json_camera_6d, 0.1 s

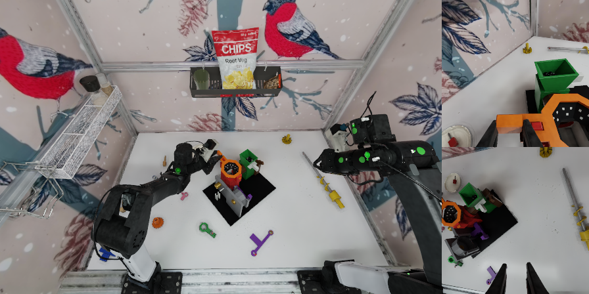R 323 56 597, -21 17 96, 97 15 18, 22. L -15 34 801, 73 -29 62, 61 68 -41, 26. Camera 798, -1 -65 -76
{"right": {"position": [0.323, 0.056, 0.597], "rotation": [0.118, -0.974, 0.194, 0.971, 0.154, 0.181], "gripper": 0.022}, "left": {"position": [-0.015, 0.034, 0.801], "rotation": [0.298, -0.678, -0.672, 0.613, 0.675, -0.410], "gripper": 0.026}}

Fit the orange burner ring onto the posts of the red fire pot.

{"right": {"position": [0.323, 0.056, 0.597], "rotation": [0.119, -0.974, 0.194, 0.971, 0.154, 0.181], "gripper": 0.023}, "left": {"position": [-0.015, 0.035, 0.802], "rotation": [0.283, -0.688, -0.668, 0.614, 0.665, -0.425], "gripper": 0.000}}
